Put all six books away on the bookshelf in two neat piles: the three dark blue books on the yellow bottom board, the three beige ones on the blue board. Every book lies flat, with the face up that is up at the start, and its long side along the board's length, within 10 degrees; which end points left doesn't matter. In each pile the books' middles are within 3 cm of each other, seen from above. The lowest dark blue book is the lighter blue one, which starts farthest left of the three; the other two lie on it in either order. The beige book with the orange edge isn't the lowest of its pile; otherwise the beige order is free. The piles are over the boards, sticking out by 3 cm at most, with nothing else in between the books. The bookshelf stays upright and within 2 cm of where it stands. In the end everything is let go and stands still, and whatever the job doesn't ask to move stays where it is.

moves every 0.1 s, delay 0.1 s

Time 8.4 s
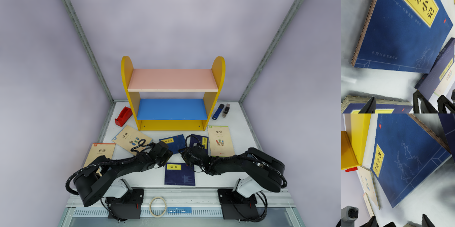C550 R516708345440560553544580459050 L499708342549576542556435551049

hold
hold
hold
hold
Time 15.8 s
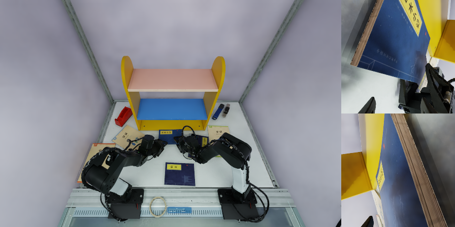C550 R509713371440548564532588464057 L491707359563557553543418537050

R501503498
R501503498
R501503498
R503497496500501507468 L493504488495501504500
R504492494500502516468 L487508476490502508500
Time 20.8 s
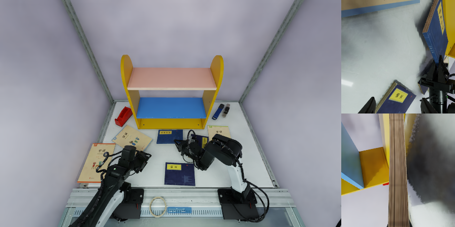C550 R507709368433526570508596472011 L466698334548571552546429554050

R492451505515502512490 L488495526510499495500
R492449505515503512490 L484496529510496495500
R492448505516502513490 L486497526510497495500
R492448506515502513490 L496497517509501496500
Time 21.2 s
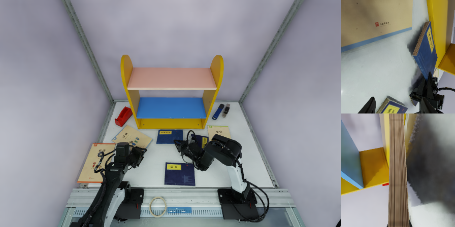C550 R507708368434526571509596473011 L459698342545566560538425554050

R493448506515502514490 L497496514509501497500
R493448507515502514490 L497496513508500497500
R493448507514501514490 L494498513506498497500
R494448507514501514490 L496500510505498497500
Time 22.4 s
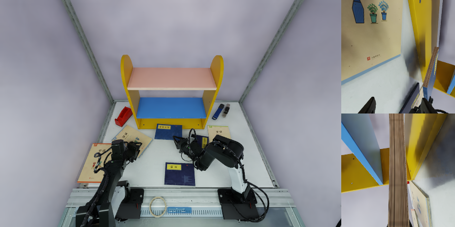C550 R505697369434511574499599485011 L452697352540559570529419551050

R500498500 L504502499502502498500
L504501499502502498500
L504501499502502498500
L504500499
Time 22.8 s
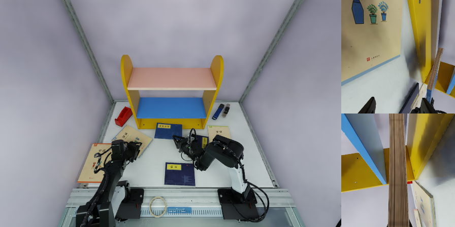C550 R505695369434509574497599486011 L452698352540559570529419551050

L503500500
hold
hold
hold
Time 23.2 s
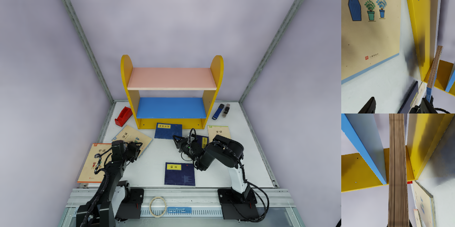C550 R505695369434509574497599486011 L453698352542557571528418550050

hold
L499501499
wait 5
R499502500
R497504501499498500490
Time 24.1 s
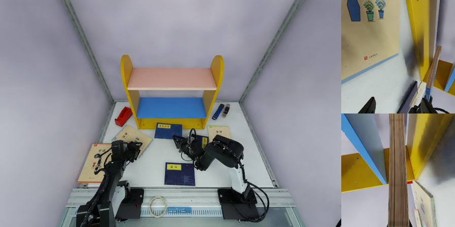C550 R505695369434509574497599486011 L452698352542557571528418549050

R496505501
R497505500
R498507499
R499508499
R499508499
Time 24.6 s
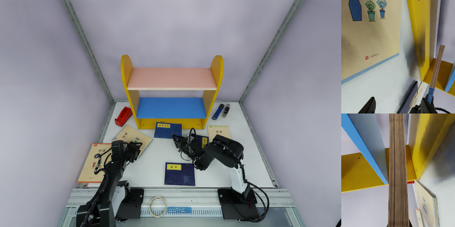C550 R504694370434508574496599486011 L452698352542557571528418550050

R499508499
R499508499
R499508499
R500507499
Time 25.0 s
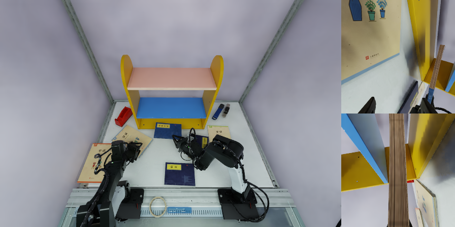C550 R504695369433508574496599486011 L452698351542557571528418550050

R500505500
hold
hold
hold
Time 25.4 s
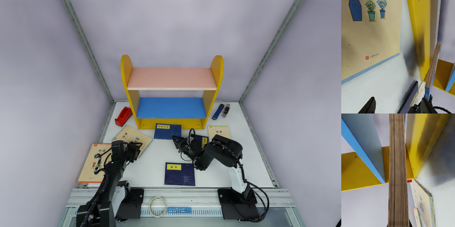C550 R504696369433509573497599485011 L452698351542557571528418550050

hold
R501503505499499497490 L499498504503500503510
R502506510497498494490 L497496507505501505510
R502512517495498493490 L496494511508502508505
R502517522494499493490 L494492515510502510500
R500516529494499495490 L493490519512502513500
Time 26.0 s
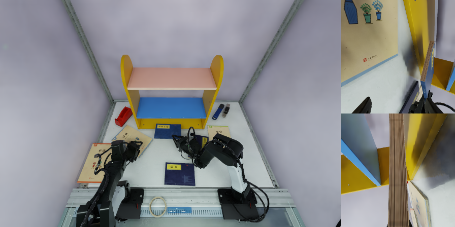C550 R504699373432514572501598481011 L452697352542556572532417546059

R498519534494498496490 L492488523515503515500
R499520538493498496490 L491486526517503517500
R499519539492498497490 L492485528518504518500
R499514532493498497490 L494485526516503516500
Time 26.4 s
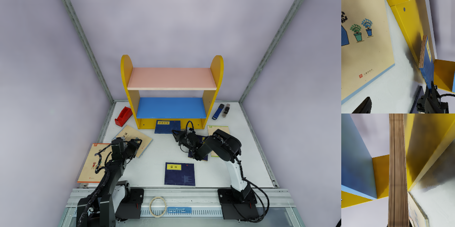C550 R504702385433519572503597477011 L450696357537553576543418537059

R498514532494498498490 L493485527517503517500
R498516533494499499490 L492484530518503518500
R499515527495499499490 L493484527516502516500
R502517525496500499490 L492483529517502518500
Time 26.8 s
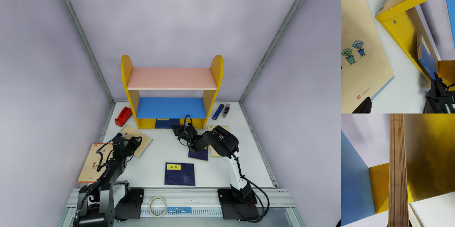C550 R503705397433521571503596473011 L449696362534550580556421526059

R502518523496500499490 L491480533519502520500
R502522522496500498490 L490481537520502522500
R504527518495500496490 L490479540521501523500
R505523508493500490490 L490477540522501524500
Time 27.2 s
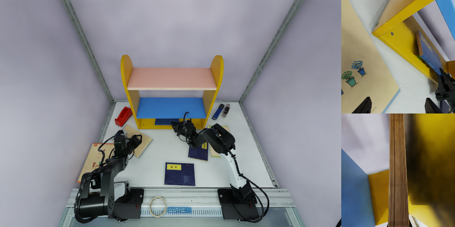C550 R502707406432520570501596474011 L447697368529548583569429517059

R505520501492500483490 L489477539522501525500
R505525495489499477526 L489479537521500526500
R506531491486499473526 L490481536520500526500
R506531489486499472520 L491481535519500526500
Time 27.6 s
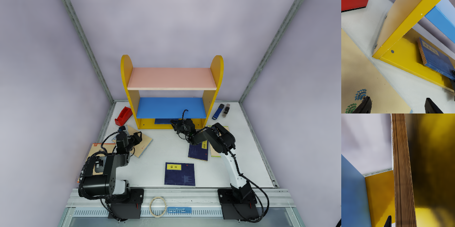C550 R501709408433527569509595472026 L444698376522543588583445507059

R504518491490499475500 L490482533519499526500
R507516482492500481500 L491482531518498526500
R511516474494500487500 L492483529517498526500
R516515463495500491500 L492483526516498527500
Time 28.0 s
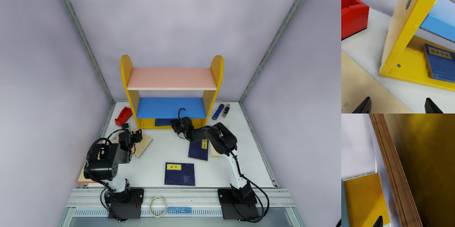C550 R501711407438541566525591467036 L442699383514538591594465500059

R519513456495500492500 L492484523515497527500
R520512458495501493524 L494488518512497524500
R518510463495501493524 L495491515510498522500
R519506466496501495512 L496490512509498515500
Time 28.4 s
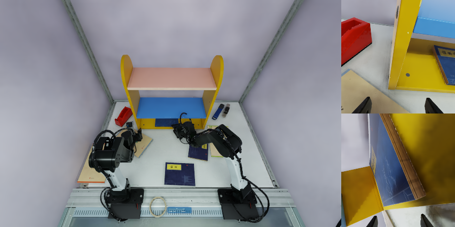C550 R505712396438545565528589465053 L441700387506533594599489497059

R521502466497501495500 L497488511508498509500
R521500468496501495500 L499487509507498505500
R518499473496501495500 L500488508506498503500
R516493481497501496500 L501490508505498502500
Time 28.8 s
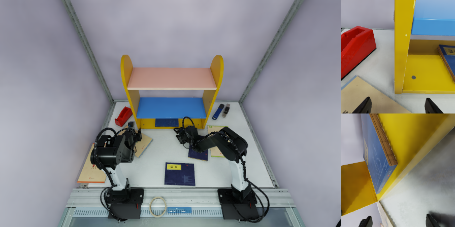C550 R509712387439547564530588464059 L440699387503531595600498497059

R516490485498502495500 L501491508505499501500
R515489487501502493500 L501493506504499500500
R516490488505502490500 L499496503
R519496487510502485500 L500498501
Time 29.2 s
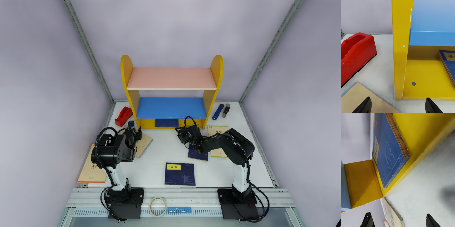C550 R511705385439545566530589466059 L440697389502527596600500498059

R522501486513502481500
R527503489515502478500
R530499493517502478500
R536495498518503477500
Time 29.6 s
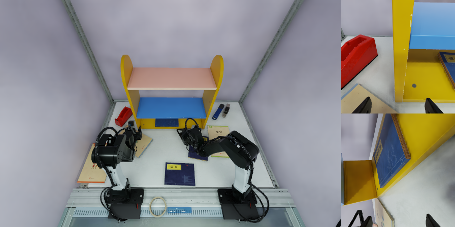C550 R516705382446545571542588477059 L440697389501526597600500499059

R540494501518503476500
R543494503517503476500
R546495504517504475500
R547495504516504474500
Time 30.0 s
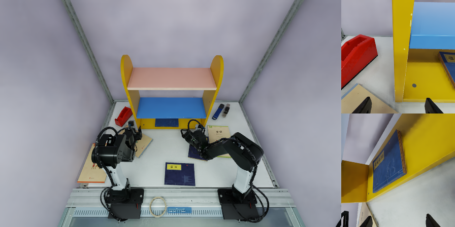C550 R525703382454541579558581492059 L440697389501526597600500499059

R546495503515503474500
R545495504514503473500
R545495505513504473500
R544496505512504473500
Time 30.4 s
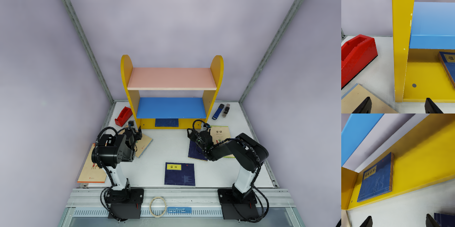C550 R537701385465537586574567502059 L440697389501526597600500499059

R544496504511504472500
R544497504509505472500
R541497503508505472500
R530499500505504479500
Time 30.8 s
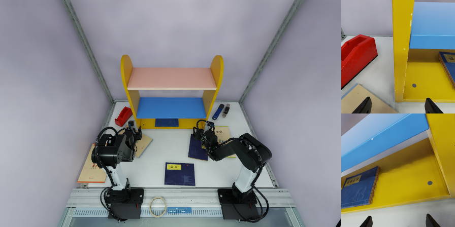C550 R549699388476533591588548506059 L440697389501526597600500499059

R528502499504504479500
R526503499503504480500
R527505499502505481500
R525508498501505480500
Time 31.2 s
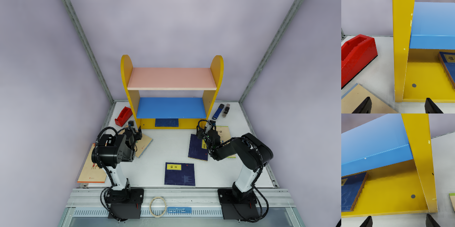C550 R555697391484529594595531506059 L440697389501526597600500499059

R522511496500505481500
R520513495499504481500
R519516494498504483500
R518514494498505484500
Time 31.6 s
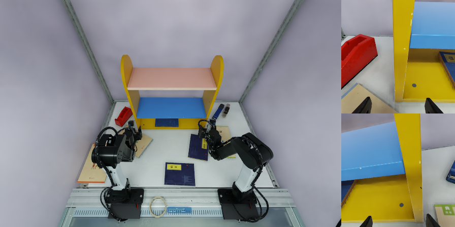C550 R559696392490526596598517505059 L440697389501526596600500499059

R516511494498505484500
R515509494498505485500
R512510494497504488500
R510511494497503492500
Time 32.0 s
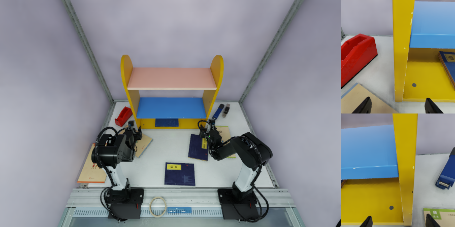C550 R562695392496524597600506503059 L440697389501526596600500499059

R509512493496502494500
R507513493496502495500
R507514493495502496500
R507515493495502496500
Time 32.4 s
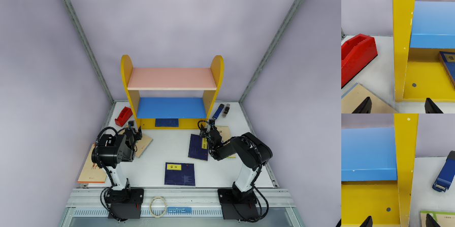C550 R562694393497522597600503502059 L440697389501526596600500499059

R506514493495502497500
R504512495496501497500
R502509497497500498500
R501506498
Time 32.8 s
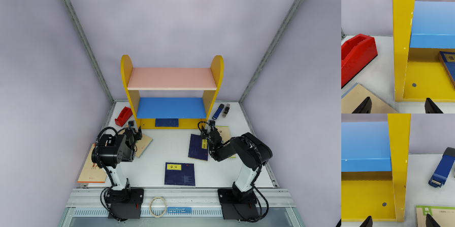C550 R564697391499525597600501501059 L440697389501526596600500499059

R500504499
hold
hold
hold
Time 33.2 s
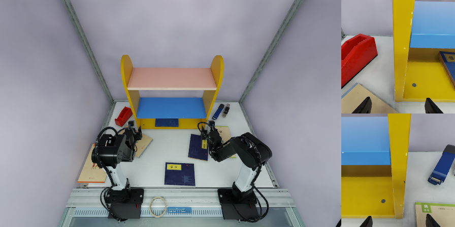C550 R564698391500526596600500501059 L440697389501526596600500499059

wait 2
R498497508502500501500 L500500507501500500500
R497495516504499501500 L500500513503500500500
R497493524507499502500 L500499520505500500500
R496487530510499502500 L499496523507500500500
R496484530511499502491 L499491524509500500490
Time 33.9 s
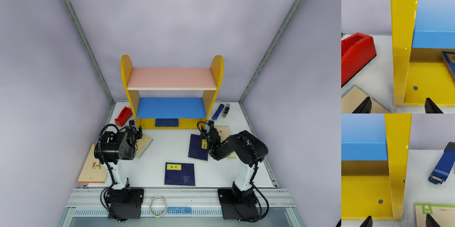C550 R564701394500527596600498500059 L440700393501527596600500499059

R495482528512498502491 L499488523510500501490
R496482523511499502485 L499488518509500501485
R497483518509499502489 L499489513507500501490
R497483512508499502460 L499491507506500500460
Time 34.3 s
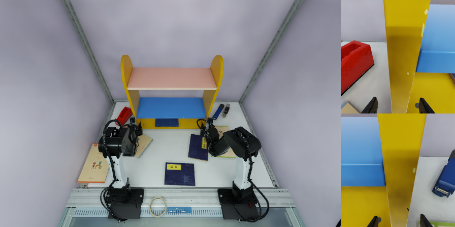C550 R564701401500522598600499500043 L440699400501521598600500499043

R498484509507499502460 L499492504504500500460
R498486507506499502478 L499494501503500501479
R498487506505499501484 L499494501503500501484
R498487506505499501484 L499494501503500501484
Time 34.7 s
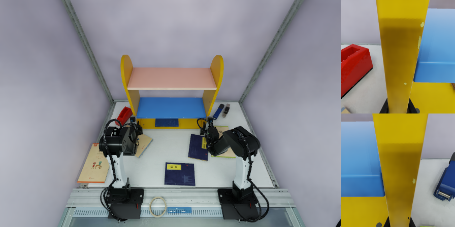C550 R564700402500520598600500500016 L441698401502519598600500498016

R498487506505499501484 L499494501503500501484
R498487506505499501490 L499494501503500500490
R497487506505499501490 L499495501
R500490504505499500490 L501497498
R502492501504499500490 L503500495502499500490
R504493498504499500490 L505501491501500500490
R505493495503499500490 L505503488500499501490
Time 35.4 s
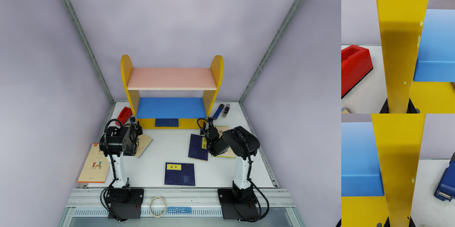C550 R564700402499519598600501500016 L441698401502518598600500498016

R506492492504499500490 L506502485
R507490490504500500490 L506501485
R506490491504500500490 L506501487
R506491490503501500490 L505498490500501500490
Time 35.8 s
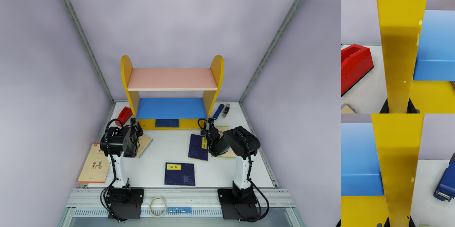C550 R564700402498519598600501502016 L441698399501517599600500499016

R506492489 L505496491
R505492490 L504496493
R504492491 L503496494
R503492492 L501496496
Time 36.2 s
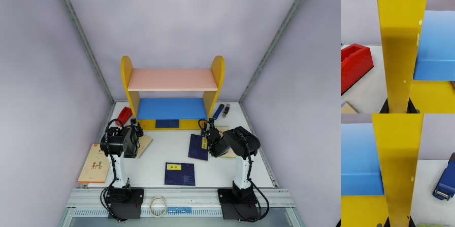C550 R565700401498518598600501502016 L442698399501517599600500499016

R503492493502502499490 L500495498
R503492493 L500495497
R502492493 L501495497
R502492493 L502495497
R502492493 L502495497
R503492493 L502495497
R503492493 L502495497
R504493494 L502495498
R504493494 L502495498
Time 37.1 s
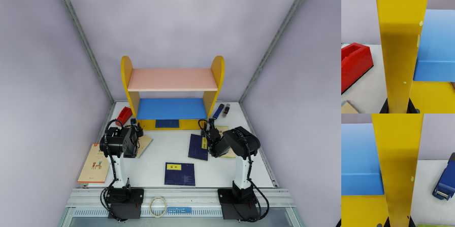C550 R565700401498518598600501502016 L442698398501518598600500499016

R503492495 L501495499
R503492496 L501496500
R503493497 L501495501
R503493498 L501496501
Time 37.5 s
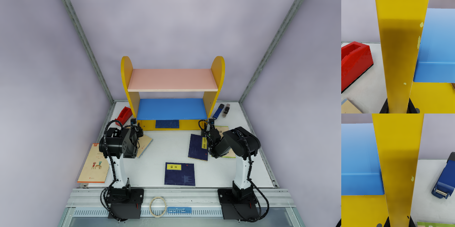C550 R565700400498518598600501502016 L442698398501519598600500499016

R502493498 L501496502
R502493498 L501496502
R502493498 L501496502
R503493498 L501496502
R503493499 L501496502
R503493499 L501496502
R502493498 L501496502
R502493498 L501496502
R502497498501501499534 L501499501502500500534
R503501498501501499534 L501503501502500500534
R502501499500501500526 L500505501501500500526
R501502501 L497519499495498500500
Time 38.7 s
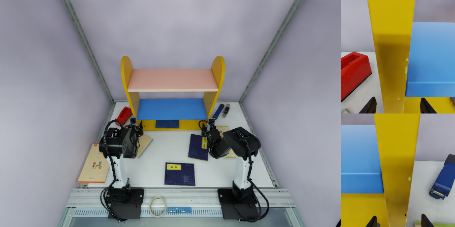C550 R566699399499516599600499501049 L443693398504510599600500496048

R500506494 L496531493489497500500
R500509488497501502500 L495538486486497500500
R499507480494502502500 L495538477482497500500
R498502477492502502500 L495537470479497500500
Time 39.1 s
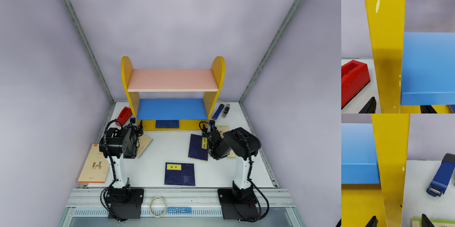C550 R567700397500517598600497500049 L444691397505507600600500495049

R494498473490499506500 L496530466478498497500
R494503470487498509500 L496528464477499494500
R497514473484496515500 L497535466475499486500
R497520477482494520500 L495543470474499480500
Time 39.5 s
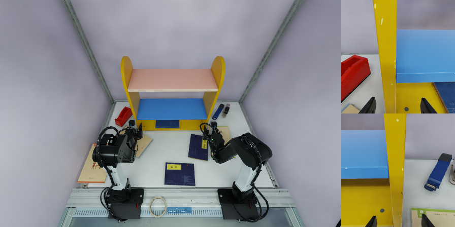C550 R566694389499520598600501501049 L445687389508511599600498492049

R496524478480493523500 L495547471472498475500
R495524476479493525500 L497548469471498473500
R494524473479493525500 L500545467471498472500
R493524470478493525500 L501544466470497472500
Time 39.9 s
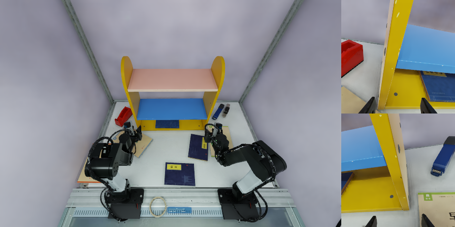C550 R566694382489528595598520506049 L445687383515518597597478490049

R493526468476494525500 L502546465469497472500
R493525466475495525500 L502546463468496472500
R493525465474495525500 L503548461467496472500
R494527462472496524500 L504548461466495473500
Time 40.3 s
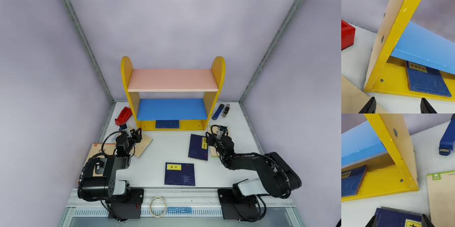C550 R565695374477536590591542507049 L446685376523523595589455490049

R494528461471496523500 L504548460465495473500
R494529459470497523500 L504548460464494473500
R494530459468497522500 L504548460464493474500
R494530458467498521500 L505547461463493474500
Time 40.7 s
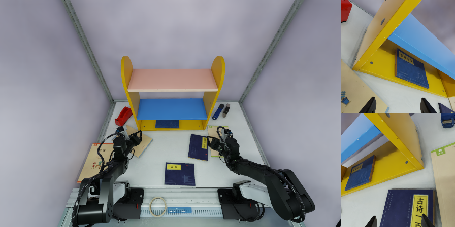C550 R565695365466544583580560501049 L449684369530529591576435496049

R494530458467498520500 L504546462463493474500
R493529458467499520500 L504542464464492475500
R494527460467500519500 L504538467465492476500
R494525462467500519500 L504534469466492476500
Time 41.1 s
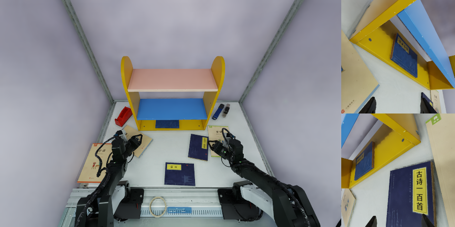C550 R565698357456552573569572489049 L451686362536536586560420509049

R494521470473500514500 L501532476471492482500
R494518474474501514500 L500532477471492483500
R493514478476501513500 L501532477471492483500
R495509483479502512500 L499529479473492486500
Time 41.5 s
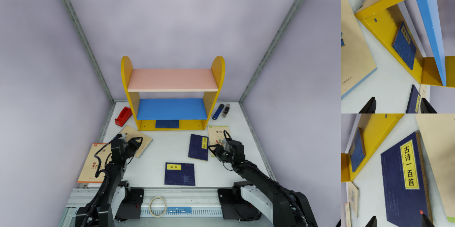C550 R564703349450560562560576474049 L453688358541542581545414522049

R496507487482502510500 L498527482476492489500
R496508489483502508500 L497528484478493491500
R497510489483502507500 L496528484478493492500
R497510490484502507500 L496529485478493492500
